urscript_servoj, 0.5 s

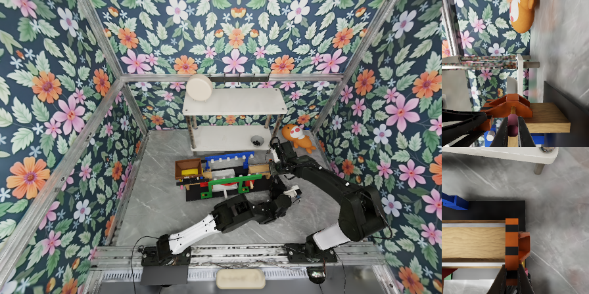R joints 19 88 61 -33 5 11, 364 -199 126, 49 7 -87, 13 -99 0, 12. L joints -71 155 100 54 -63 91, 336 -216 79, 99 -15 0, 0 2 -100, 12. Camera -125 84 908, 63 -1 -78, -2 -100 0
servoj([0.3401, 1.5318, 1.0645, -0.5757, 0.0949, 0.1863]) # right
rq_move(224) # right
servoj([-1.2344, 2.7031, 1.7522, 0.9500, -1.0958, 1.5863]) # left
rq_move(222) # left

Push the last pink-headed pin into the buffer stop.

servoj([0.3400, 1.5318, 1.0657, -0.5777, 0.0931, 0.1862]) # right
rq_move(189) # right
servoj([-1.2321, 2.7031, 1.7584, 0.9387, -1.0969, 1.5862]) # left
rq_move(255) # left
